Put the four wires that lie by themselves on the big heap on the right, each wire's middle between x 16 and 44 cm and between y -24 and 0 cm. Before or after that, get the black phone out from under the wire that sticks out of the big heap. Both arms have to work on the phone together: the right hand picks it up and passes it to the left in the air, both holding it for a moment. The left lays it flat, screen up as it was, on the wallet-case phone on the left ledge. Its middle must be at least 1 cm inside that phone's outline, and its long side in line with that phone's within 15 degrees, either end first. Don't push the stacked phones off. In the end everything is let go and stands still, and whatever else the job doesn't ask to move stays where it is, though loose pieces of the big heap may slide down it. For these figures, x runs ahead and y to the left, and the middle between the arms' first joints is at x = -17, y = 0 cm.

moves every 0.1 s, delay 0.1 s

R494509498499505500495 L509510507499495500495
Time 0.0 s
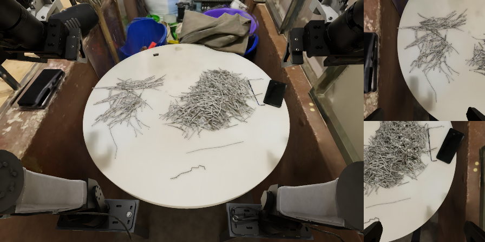C554 R567567337501589546600500498092 L429567346499588547600502498092

R489518496498511500495 L518520513498490500495
R489517496498512500500 L518521515499489500500
R490511496501516499494 L516521519500485500492
R491509497503520499494 L515521523501481500492
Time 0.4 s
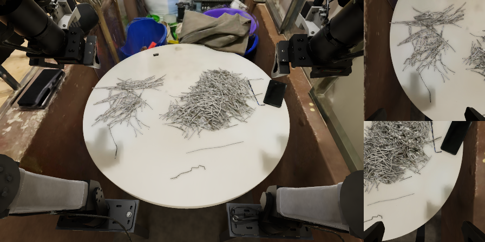C554 R563575336502592540600501493087 L436574347498590543600501501086

R489515495502521499500 L519525526501480500500
R489517495502523499493 L521527527501479499493
R491517496502524499493 L520527527501478499493
R491516497502525499500 L520526526501478499500
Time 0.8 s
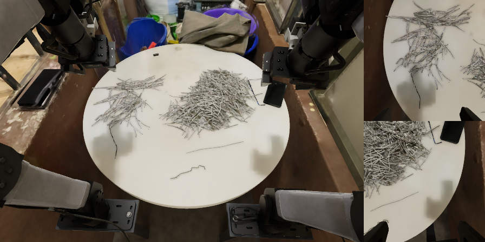C554 R557582334508593536598500479078 L444582353492592539599502515076

R491516497502525500494 L521527526501478500493
R491517496502525500494 L521528525501477500493
R491519496502525500500 L521528524501478500500
R490520496501525500493 L521527524502478499492
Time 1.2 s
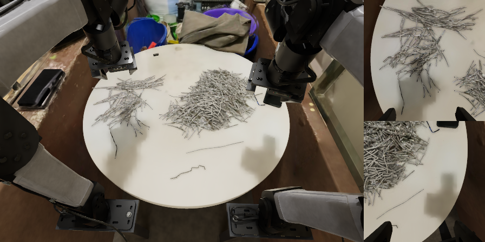C554 R552590332514594531592499461071 L452593360486593534595503531068

R490521496501525500494 L522524525503478499492
R490523497500525500500 L523521526503478499500
R490525496499524500494 L525519528504479499493
R489525496499524500494 L525520527504479499493
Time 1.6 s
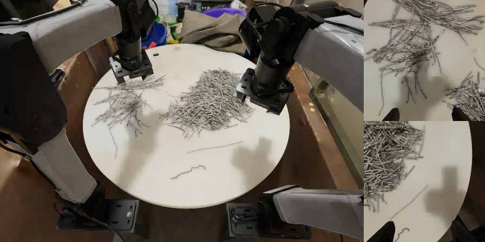C554 R547597331518595526583500444063 L460604366480594527588505548058

R489525496499524500500 L524521525503479499500
R488525496499524500493 L524522524502479499493
R489526495499524500493 L524523523502479499493
R489525494499523499500 L524524520501480499500
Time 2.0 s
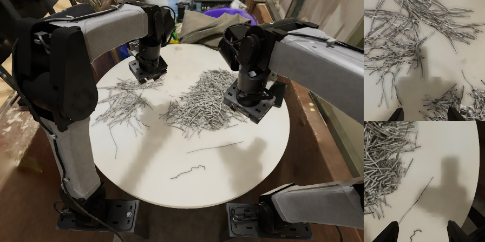C554 R541605329520596520570500429054 L469613374478594524578502562049

R489525494499523500494 L523526518500481500493
R488526494499522500494 L522527516499481500493
R488526493499522500500 L521528513497481501500
R485529491498523501493 L517531509496482501495
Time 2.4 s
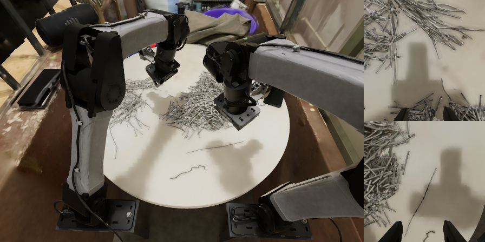C554 R536613329521597515556500417047 L478622383478595523567498575040

R483531491498524502493 L515534505495483501495
R485528491498522502500 L510531499495486502500
R486529491498520502495 L505527495495490502500
R488528491498518502495 L502521492495494502500
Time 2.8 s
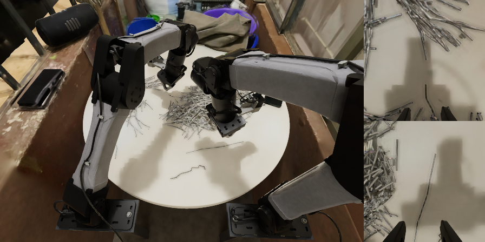C554 R530622328521597510539501408040 L484632388476595519555497583035

R489528491497516502500 L500517492496496502500
R491524491497514501500 L501517493497497502500
R495516493498510500500 L501516493497498502500
R498514492498507500500 L500515493496498502500
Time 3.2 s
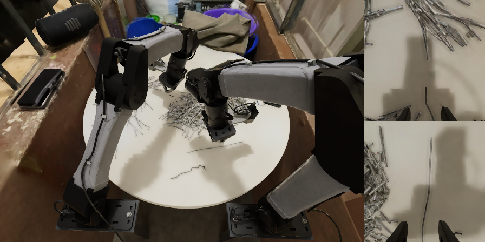C554 R527630327520598506527501404036 L484635388475595517552498585035

R500513492497504499500 L499514492496499502500
R501514491496503498500 L499513492496499502500
R501514492496502498500 L499511492496499502500
R502513491496502498500 L499510492496499502500
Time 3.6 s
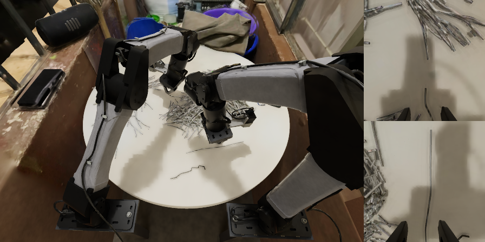C554 R526633327518598507522503402036 L484636388475595517552498586035

R502512491496502498500 L499509492496499502500
R502512491496502498500 L499507493496500502500
R503510491496502498500 L499503494497500502500
R503507490496501497500 L498500495
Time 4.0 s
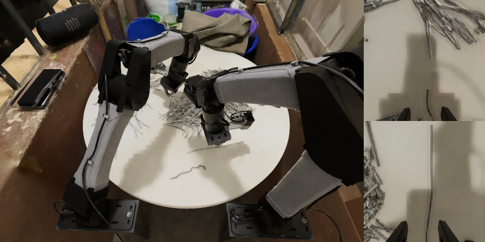C554 R525636327518598507521503402036 L485639387475595516551499586035

R503505490496501497500 L498498497
R504504490496501497500 L498497499
R505504490496501497500 L499497500
R505504490495501497500 L500497501
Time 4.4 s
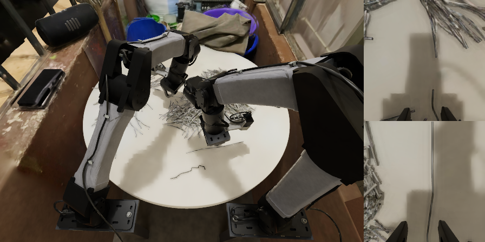C554 R525637327518598507521503402036 L484640386473595513551502586035

R505503490496501497500 L501497502
R504501492496500497500 L501497503
R504500492497500498500 L501498503
R504499494497500498500 L500499502
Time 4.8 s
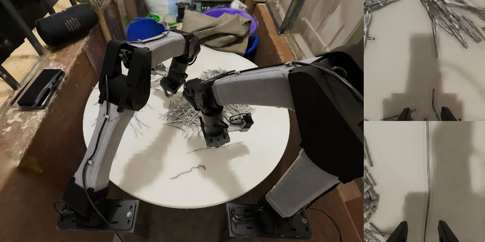C554 R525638326519598506520502402036 L484639386473595513551502586035

R504499495
R503499496
R501500498
hold
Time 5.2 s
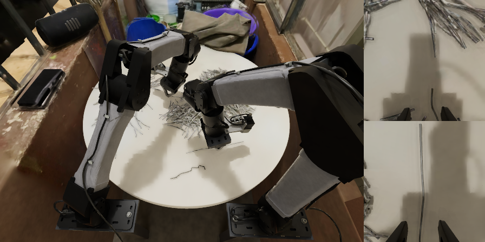C554 R526638325520598503520499402036 L484639386473595514551502586035

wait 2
R500504502 L500504501
R500508503 L500509502500502500500
R500512503 L500513503
R500514505 L500515504501503500500
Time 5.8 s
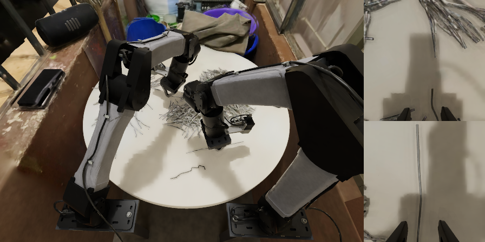C554 R527639324521598501520497402036 L484639386473595514551502586035

R498511508503500502500 L500515503500503500500
R496509511504500503500 L499514503500504500500
R496509512505500503500 L500513505501504500500
R496510511505499503500 L499514505501504500500
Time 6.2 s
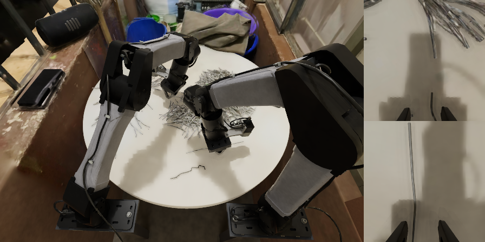C554 R527642323523597500520495402036 L485642386473595514552502585035

R496511511504499503500 L500514505501503500500
R496510512504499503500 L499515504501503500500
R496508512504499503500 L499512503
R496506511504499503500 L498510503
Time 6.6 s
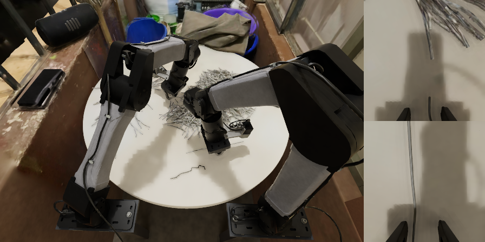C554 R527644323523597500520495402036 L485644387474595515554502584035

R496506512504499503500 L499508503
R496506511504499503500 L499508503
R496506511504499503500 L499508503
R496506511504499503500 L499508503
R496506511504499503500 L499508502
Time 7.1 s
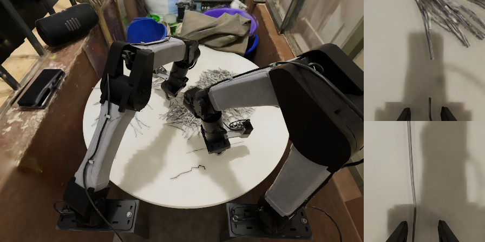C554 R527644323523597500520495402036 L485644387474595515555502584035

R496506511504499503500 L499508501
R496506511504499503500 L499507501
R496506511504499503500 L500508500
R496506512504499503500 L500508500
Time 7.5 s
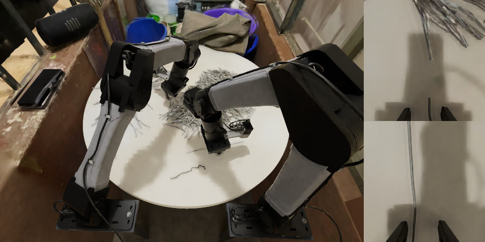C554 R527644323523597500520495402036 L485644387473595515555502583035

R496506511504499503500 L500508500
R496506511504499503500 L500508500
R496505511504499503464 L500506500499501499466
R496504511504499503464 L500504500499501499466
R497504509503499502486 L499504497498501500486
R498503508503499502494 L499504497498500500495
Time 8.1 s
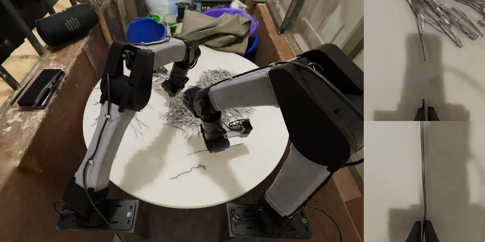C554 R527644324522598501520497402007 L485644388474595517556500583006

R498503508503499502494 L499504497498500500495
R498503508503500502494 L499504497498500500495
R498503508503500502494 L499504497
R498503508503500502494 L499504497
R498503508503500502494 L499504497
R498503508503500502494 L499504497
R498503508503500502494 L499503497
R498503508503500502494 L499503497
R498503507503500502494 L499503498
R498503508503500502494 L499503498
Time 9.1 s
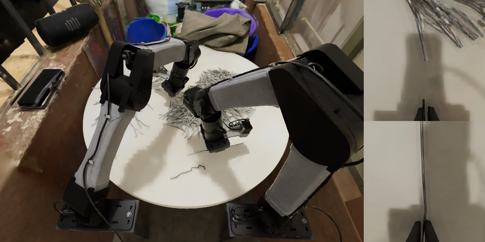C554 R527644324522598501521496402007 L485644388474595517556500583006

R498503508503501502494 L499503498
R498488508503500502494 L493502499
R498473508503500502494 L488500501
R498464508503500502494 L484499502
R498454516503495502494 L480494503
R501449522502491502494 L477489504
R503452522501488501494 L476486504
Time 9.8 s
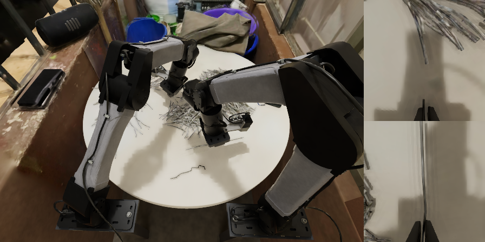C554 R526639327521598503521498402007 L484644388475596516557501582006

R505464524500485500494 L478472503501499501495
R506476525499481499494 L482457501501501501495
R507483528499480498494 L485445500
R506489535499477498494 L492442502504507500495
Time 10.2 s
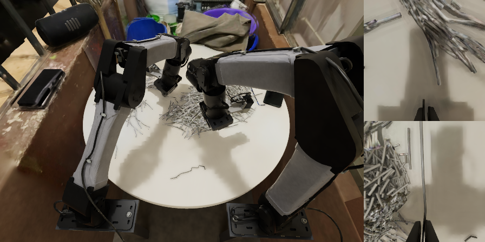C554 R526629337518598507534501406007 L477644388474596511557506582006

R506491541499475498494 L499441507507512498495
R504490534500479499494 L502446507508512497495
R503490537501478499494 L503449507508514497495
R502489540502476499494 L502454507508515497495
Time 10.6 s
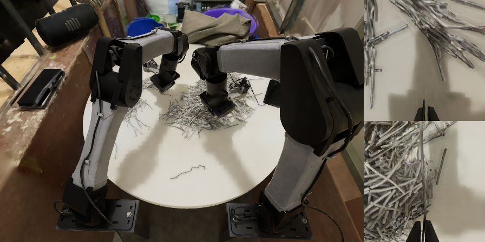C554 R528629346517598508549498413007 L476639388474596511563508577006

R501490537502479500494 L502459508509513497495
R502490540502478500494 L504460511510513497495
R501490543502476501494 L506460515512515496495
R499490539503480501494 L507459516513513495495
